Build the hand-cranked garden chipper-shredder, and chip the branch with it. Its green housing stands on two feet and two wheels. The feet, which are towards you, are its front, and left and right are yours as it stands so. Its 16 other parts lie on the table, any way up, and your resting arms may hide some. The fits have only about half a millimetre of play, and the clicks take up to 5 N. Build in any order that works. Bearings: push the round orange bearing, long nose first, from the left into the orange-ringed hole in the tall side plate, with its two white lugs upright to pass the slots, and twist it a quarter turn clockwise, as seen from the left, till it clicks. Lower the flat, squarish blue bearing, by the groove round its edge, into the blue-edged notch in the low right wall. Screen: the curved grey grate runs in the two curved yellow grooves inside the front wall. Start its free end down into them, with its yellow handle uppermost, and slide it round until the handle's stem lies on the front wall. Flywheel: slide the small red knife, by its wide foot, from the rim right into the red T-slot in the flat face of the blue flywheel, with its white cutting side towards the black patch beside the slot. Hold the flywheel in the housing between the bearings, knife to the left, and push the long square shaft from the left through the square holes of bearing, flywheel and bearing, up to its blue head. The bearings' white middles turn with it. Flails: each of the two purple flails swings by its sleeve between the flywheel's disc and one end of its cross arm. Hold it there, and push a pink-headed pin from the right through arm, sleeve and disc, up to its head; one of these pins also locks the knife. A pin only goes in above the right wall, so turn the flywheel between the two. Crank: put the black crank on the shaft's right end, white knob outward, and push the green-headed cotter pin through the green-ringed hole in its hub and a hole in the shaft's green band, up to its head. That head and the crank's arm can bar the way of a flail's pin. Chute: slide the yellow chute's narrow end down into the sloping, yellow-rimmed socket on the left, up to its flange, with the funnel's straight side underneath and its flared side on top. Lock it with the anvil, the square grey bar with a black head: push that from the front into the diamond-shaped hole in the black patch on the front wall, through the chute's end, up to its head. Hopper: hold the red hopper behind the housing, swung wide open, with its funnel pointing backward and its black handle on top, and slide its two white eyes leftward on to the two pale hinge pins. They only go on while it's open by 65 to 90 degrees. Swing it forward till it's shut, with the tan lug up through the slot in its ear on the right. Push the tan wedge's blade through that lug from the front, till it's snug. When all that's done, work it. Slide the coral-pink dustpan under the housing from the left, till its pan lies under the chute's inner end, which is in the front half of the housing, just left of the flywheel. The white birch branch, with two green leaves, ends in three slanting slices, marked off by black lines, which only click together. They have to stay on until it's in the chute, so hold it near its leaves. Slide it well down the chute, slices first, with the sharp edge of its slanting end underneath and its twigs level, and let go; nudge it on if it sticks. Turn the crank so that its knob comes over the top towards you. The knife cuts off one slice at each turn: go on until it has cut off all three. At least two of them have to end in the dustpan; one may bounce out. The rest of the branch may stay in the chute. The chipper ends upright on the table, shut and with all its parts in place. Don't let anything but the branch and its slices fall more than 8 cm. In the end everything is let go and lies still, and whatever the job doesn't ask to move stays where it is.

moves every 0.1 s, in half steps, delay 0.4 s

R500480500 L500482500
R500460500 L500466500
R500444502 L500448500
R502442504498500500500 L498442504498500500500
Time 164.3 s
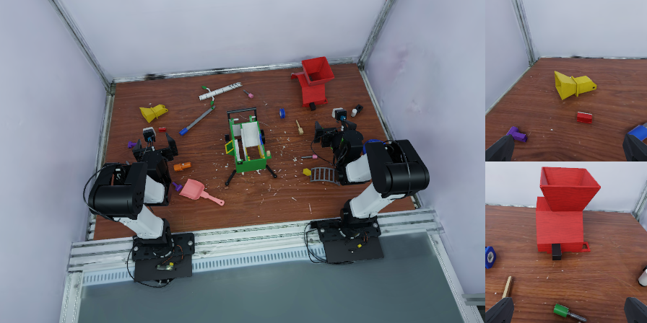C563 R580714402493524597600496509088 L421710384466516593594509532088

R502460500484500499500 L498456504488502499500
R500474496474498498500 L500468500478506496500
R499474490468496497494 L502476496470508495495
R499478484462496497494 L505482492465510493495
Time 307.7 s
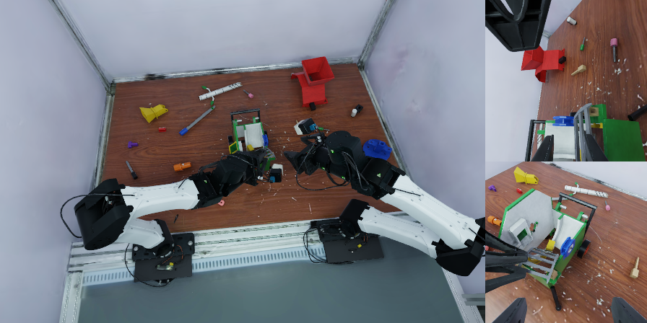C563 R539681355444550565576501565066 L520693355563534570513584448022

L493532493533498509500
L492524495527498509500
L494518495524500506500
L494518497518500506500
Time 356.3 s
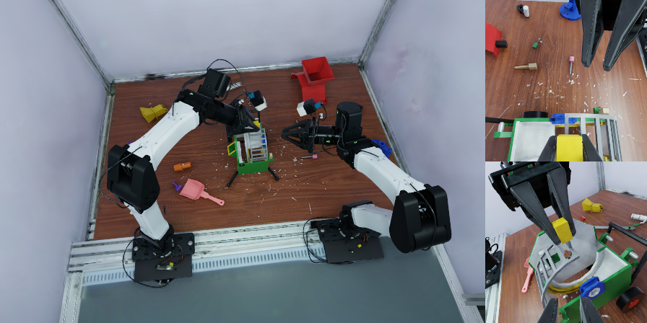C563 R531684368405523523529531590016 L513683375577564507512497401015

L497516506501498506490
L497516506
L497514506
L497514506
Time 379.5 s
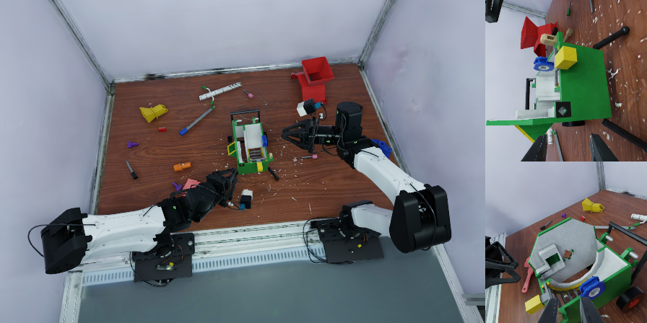C563 R531684368405523523529531590016 L492703345553539576501589454034

L441502511467492509500
L441494513469494507500
L443498511467498509500
L449496513471498509500
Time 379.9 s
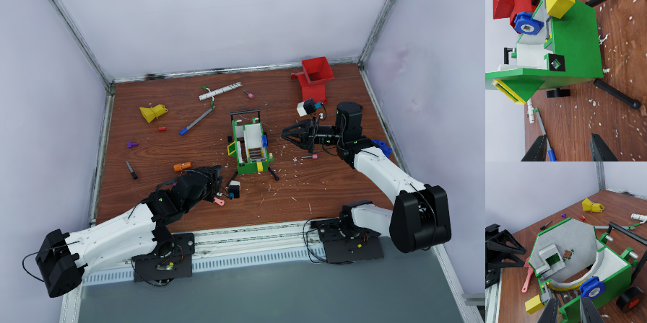C563 R531684368405523523529531590016 L480707349542557571500578437034

L446496515469498509505
L444502515465500511505
L450500516471500507500
L448500519469500507500
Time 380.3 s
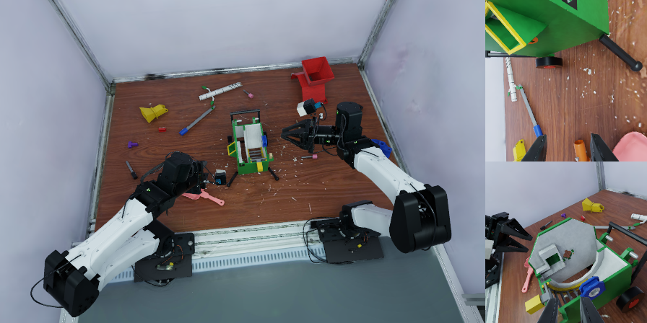C563 R531684368405523523529531590016 L468705353534568565506568427034

L446506519465500509500
L456498518473500508500
L454502520471498507500
L448510515465496509500
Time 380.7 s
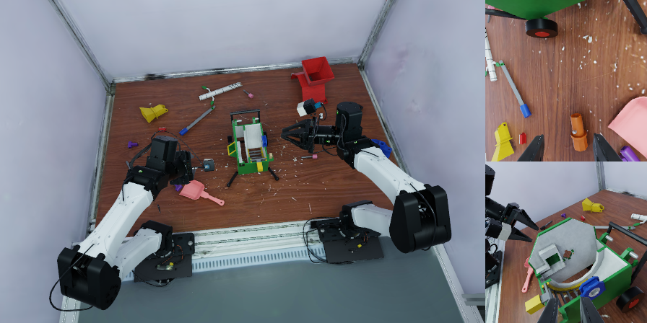C563 R531684368405523523529531590016 L458708356528580553507553416038

L440518523457490510505
L440524523455488512505
L453532512453490512500
L459536506455490514500
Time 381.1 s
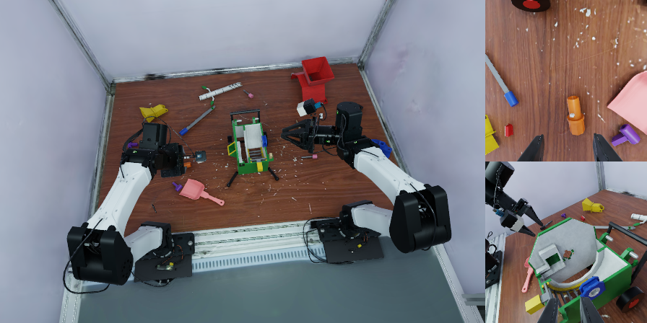C563 R531684368405523523529531590016 L450709360523589540510539408038

L470528497465492513500
L478526494471492511500
L483524492475492512500
L486524495475490510500
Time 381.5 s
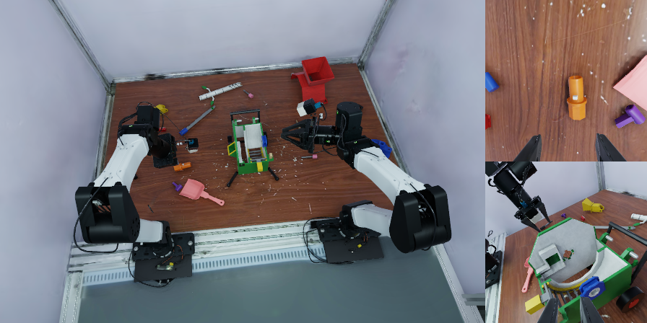C563 R531684368405523523529531590016 L442714365517596520516518403043

L488518495479492510500
L490514495485494509500
L492512495491496507500
L494514497491498507500
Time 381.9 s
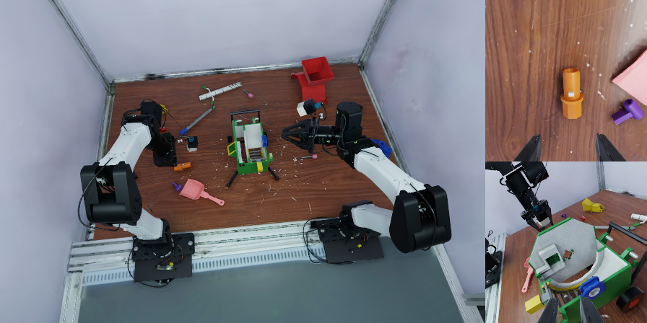C563 R531684368405523523529531590016 L440719366514599510519507402043

L496520498491498507500
L496524496491500505500
L497520494491500505500
L497516494491500505500
